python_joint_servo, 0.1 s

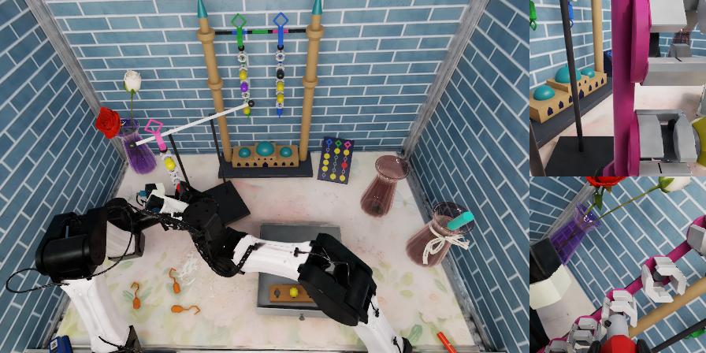R joints 62 123 90 31 31 -46, 369 200 266, 86 51 -2, 37 -59 72, 22. L joints 12 118 44 75 73 -2, 417 229 143, 49 -87 0, -87 -49 2, 20. Camera -89 -39 847, 65 3 -76, 1 -100 -3
right.servo_j([1.084, 2.144, 1.574, 0.548, 0.545, -0.800])
right.gripper.move(0.022)
left.servo_j([0.213, 2.067, 0.760, 1.316, 1.272, -0.029])
left.gripper.move(0.020)

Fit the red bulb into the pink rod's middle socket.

right.servo_j([1.066, 2.143, 1.569, 0.564, 0.499, -0.801])
right.gripper.move(0.012)
left.servo_j([0.214, 2.063, 0.756, 1.321, 1.276, -0.029])
left.gripper.move(0.008)
